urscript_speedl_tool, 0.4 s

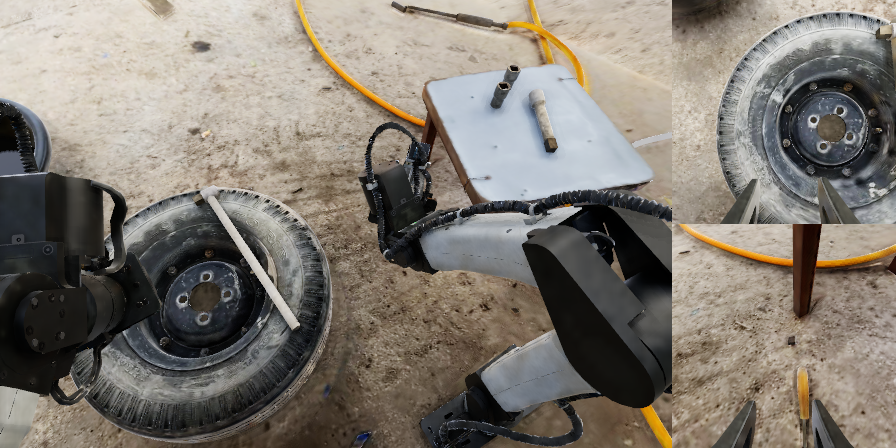R 122 585 428, 19 57 80, 96 5 -27, 40. L -258 430 165, -30 87 39, 84 5 54, 41. Camera 668, -1 85 53, 100 1 0

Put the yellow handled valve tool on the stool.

speedl(in_tool([-0.001, -0.001, 0.000, 0.00, -0.01, 0.00]), a=5) # right
rq_move(145) # right
speedl(in_tool([0.000, 0.000, 0.000, 0.00, 0.00, 0.00]), a=5) # left
rq_move(145) # left
